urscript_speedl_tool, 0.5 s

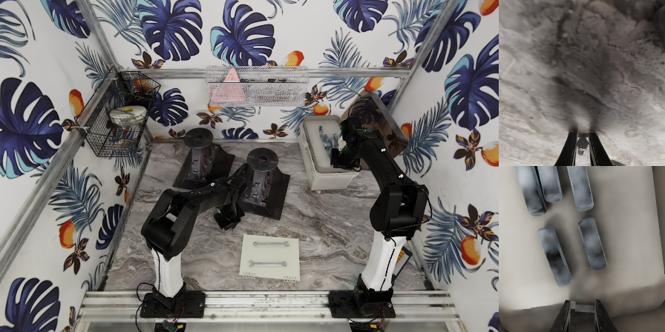R 360 735 593, 5 95 31, 99 0 -16, 23. L -66 879 399, 5 100 -7, 83 0 56, 10. Camera 893, 1 78 63, 100 -1 0

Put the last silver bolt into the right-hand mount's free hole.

speedl(in_tool([-0.039, -0.020, -0.100, -0.02, 0.17, 0.26]), a=5) # right
rq_move(255) # right
speedl(in_tool([0.027, 0.056, -0.138, -0.45, 0.49, 0.49]), a=5) # left
rq_move(255) # left
